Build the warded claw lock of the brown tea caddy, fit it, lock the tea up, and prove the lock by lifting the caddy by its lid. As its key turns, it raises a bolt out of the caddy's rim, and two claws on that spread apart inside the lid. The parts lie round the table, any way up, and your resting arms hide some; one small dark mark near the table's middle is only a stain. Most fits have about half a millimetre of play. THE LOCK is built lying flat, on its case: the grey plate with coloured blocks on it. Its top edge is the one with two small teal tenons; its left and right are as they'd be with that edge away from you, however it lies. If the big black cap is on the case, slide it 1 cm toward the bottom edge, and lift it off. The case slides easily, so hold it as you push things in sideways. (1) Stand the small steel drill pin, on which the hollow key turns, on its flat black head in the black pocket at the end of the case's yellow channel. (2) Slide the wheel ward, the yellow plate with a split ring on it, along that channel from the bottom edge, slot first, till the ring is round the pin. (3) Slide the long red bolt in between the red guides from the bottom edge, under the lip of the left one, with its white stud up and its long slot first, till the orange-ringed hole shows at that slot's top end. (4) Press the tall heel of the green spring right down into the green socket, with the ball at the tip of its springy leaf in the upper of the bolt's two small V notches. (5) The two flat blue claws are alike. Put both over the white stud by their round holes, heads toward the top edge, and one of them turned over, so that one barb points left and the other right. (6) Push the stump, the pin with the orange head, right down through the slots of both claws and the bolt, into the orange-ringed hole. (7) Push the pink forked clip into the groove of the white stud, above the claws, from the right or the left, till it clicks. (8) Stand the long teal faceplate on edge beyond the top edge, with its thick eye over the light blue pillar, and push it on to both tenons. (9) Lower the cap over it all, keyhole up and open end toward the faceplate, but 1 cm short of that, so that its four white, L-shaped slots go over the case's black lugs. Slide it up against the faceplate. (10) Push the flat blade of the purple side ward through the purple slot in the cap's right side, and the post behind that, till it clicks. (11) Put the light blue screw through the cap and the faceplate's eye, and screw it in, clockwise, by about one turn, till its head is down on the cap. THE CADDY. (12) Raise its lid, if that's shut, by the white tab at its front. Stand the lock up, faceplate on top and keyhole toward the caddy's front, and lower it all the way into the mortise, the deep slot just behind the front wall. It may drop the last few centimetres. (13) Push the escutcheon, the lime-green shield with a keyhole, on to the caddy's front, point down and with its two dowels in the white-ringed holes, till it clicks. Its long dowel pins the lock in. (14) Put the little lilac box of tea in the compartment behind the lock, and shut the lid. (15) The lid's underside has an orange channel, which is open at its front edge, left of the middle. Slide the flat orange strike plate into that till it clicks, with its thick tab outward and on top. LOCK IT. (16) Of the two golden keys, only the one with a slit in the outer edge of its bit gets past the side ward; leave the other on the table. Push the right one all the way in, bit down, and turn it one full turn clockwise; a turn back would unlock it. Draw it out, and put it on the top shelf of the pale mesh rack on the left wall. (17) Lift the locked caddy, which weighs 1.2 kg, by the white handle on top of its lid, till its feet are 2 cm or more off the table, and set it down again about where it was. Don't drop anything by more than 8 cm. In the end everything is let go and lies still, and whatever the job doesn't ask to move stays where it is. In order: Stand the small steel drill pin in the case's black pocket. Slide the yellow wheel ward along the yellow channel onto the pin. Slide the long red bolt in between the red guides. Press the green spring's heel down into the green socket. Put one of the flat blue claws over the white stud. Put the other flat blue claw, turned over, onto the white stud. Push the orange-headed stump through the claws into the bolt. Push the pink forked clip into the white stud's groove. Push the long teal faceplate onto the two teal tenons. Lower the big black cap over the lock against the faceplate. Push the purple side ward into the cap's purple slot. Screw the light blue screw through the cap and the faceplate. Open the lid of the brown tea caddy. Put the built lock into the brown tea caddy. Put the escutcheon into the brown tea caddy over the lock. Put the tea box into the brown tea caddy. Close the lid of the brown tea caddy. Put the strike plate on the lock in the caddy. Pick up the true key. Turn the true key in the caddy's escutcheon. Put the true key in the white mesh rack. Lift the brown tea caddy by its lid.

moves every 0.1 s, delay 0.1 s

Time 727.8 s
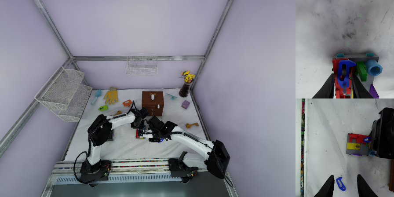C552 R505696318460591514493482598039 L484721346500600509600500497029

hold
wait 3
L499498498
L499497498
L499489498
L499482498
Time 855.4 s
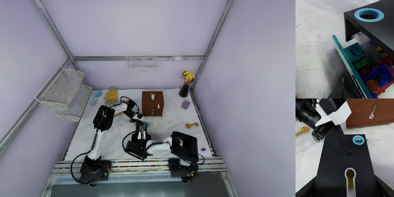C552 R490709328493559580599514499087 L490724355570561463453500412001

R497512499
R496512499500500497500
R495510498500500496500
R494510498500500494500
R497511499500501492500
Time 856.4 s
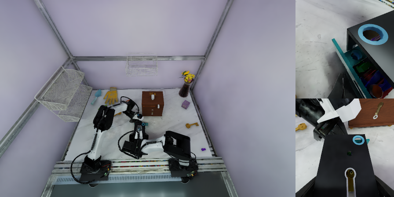C552 R487711329499559581600505498087 L490724355570561463453500412001

R505521495498500493500
R508521495497500494500
R510521495497500495500
R510523495497499495500
R510525494497499495500
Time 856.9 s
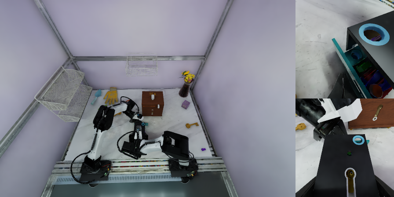C552 R486712329500557582600503498087 L490724355570561463453500412001

R510527494496499495500
R510529494496500495500
R508532493495500496500
R507535493495500496500
R507534493494500496500
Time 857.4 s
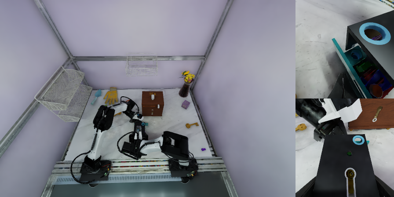C552 R486712329500555583600502498087 L490724355570561463453500412001

R507534492493499497500
R508533493493500497500
R508533493492500497500
R508533492492500497500
R507534492492500497500
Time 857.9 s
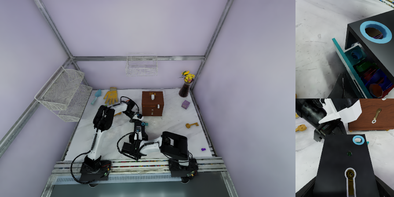C552 R486712329501554584600501498087 L490724355570561463453500412001

R507533492492500497500
R507534492492499497500
R507533492491500497500
R507533492491500498500
R504516496496500499500
R500498500500500500500
R500496499
R501494499
R502495498498499503500
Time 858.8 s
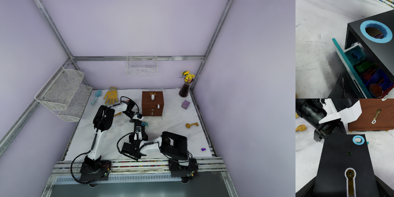C552 R486712329501553585600501498087 L490724355570561463453500412001

R504495498497499505500
R506497498497499507500
R508500497497499507500
R508504497496498507500
R507505495496498506500
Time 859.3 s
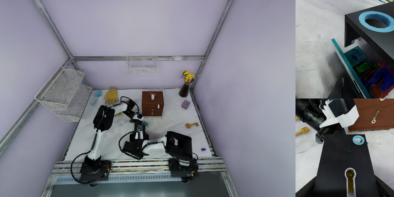C552 R488709329496556583600508499087 L490724355570561463453500412001

R506505495496497507500
R505504495496497507500
R504504496497498505500
R502504498498499503500
R501505498
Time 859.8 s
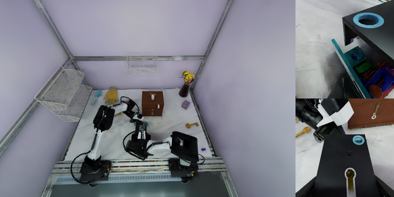C552 R489709328491558581599515500087 L490724355570561463453500412001

R502505498
R503505498
R503505498
R502503499
hold
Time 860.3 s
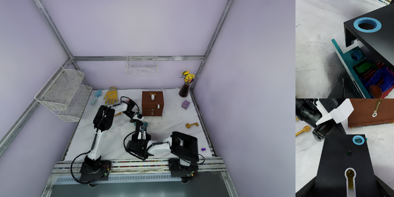C552 R490710328490559580599515501087 L490724355570561463453500412001

hold
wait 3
R501502500
R501503500
R501505500
R500506500500499500500
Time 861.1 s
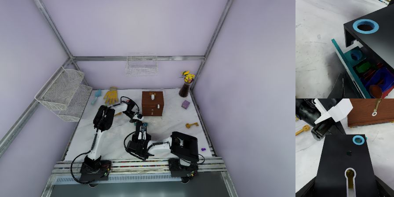C552 R490711328490559580599516501087 L490724355570561463453500412001

R499505500
R499504500
R499502501
R499503501
R500503501
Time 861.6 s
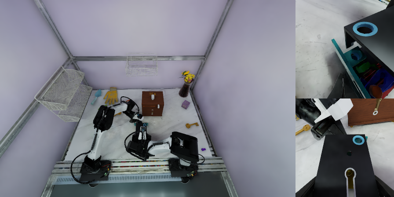C552 R490712328489559580599516502087 L490724355570561463453500412001

R500503500
R500503500
R500503500
R501503500
R501503500
R501503500
R501503500
R500502500
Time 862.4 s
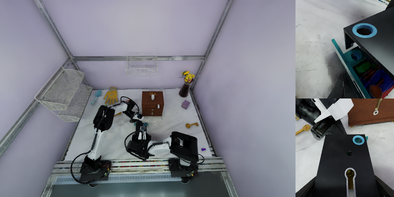C552 R490712328489559580599516502087 L490724355570561463453500412001

hold
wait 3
R498499500
R496500499
R494500499
R492499499
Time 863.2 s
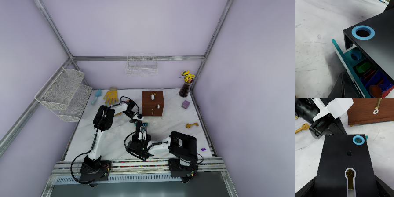C552 R490713328490560580599515502087 L490724355570561463453500412001

R491497500500501499500
R492498500500501497500
R495499500500501494500
R496498499501501493500
R497499499501501492500
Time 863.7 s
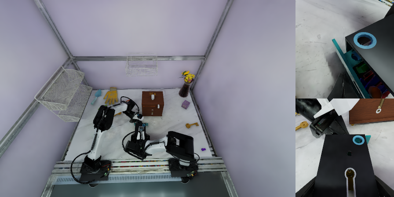C552 R488714328492560579599511501087 L490724355570561463453500412001

R498500498501500491500
R498499498502500492500
R498497499502500493500
R498498499502501495500
R498498500503501496500
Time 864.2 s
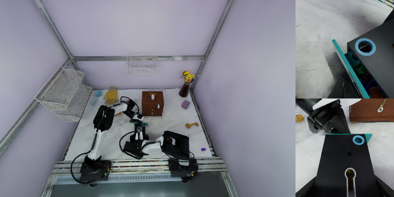C552 R487717328498562578600501502087 L490724355570561463453500412001

R498499500503501497500
R498499500503501498500
R498496500504501499500
R498494500504501500500
R498493500504501500500
